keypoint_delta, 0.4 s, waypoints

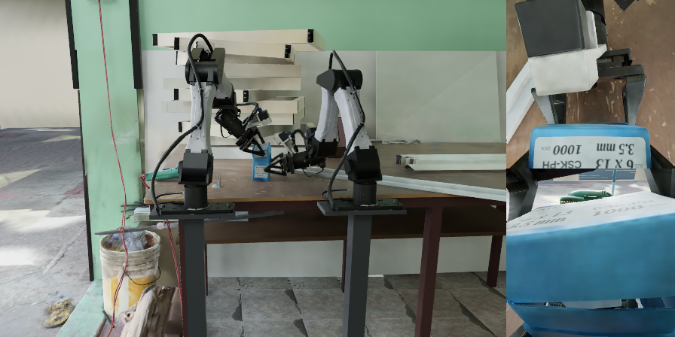R 53 304 1426, -97 21 9, 9 -1 100, 75. L 32 239 1422, 77 64 1, -13 17 -98, 75. Camera 347, 0 21 98, 100 0 0

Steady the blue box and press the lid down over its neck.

R500502498503499529498501467 L518505509495504535483517477
